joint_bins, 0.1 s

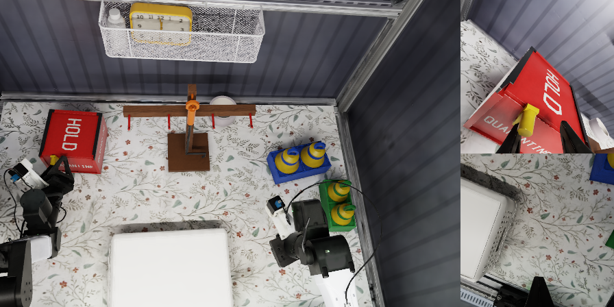R joints 7 65 71 -77 -5 -15, 222 -255 219, 30 15 -94, 41 -91 -1, 0. L joints 4 109 38 60 6 -41, 480 319 110, 98 -4 -19, 11 -73 68, 42. Camera 2 -2 1205, 42 -13 -90, -6 -99 12

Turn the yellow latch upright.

128 128 128 128 128 128 0 128 128 128 128 128 128 121
